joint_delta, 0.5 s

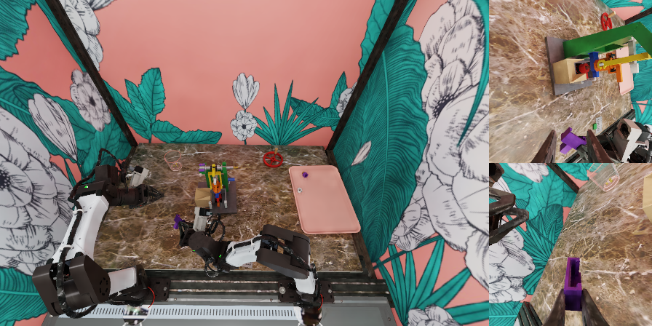R joints 76 111 53 42 28 58, 201 168 128, 67 71 -24, 34 -57 -75, 16. L joints 16 72 62 -61 46 2, 279 257 204, 42 -63 -65, -7 -74 67, 32. Camera -122 -60 910, 63 -1 -78, 1 -100 2

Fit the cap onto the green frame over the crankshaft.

R497569494682648654484 L481521389647706327501
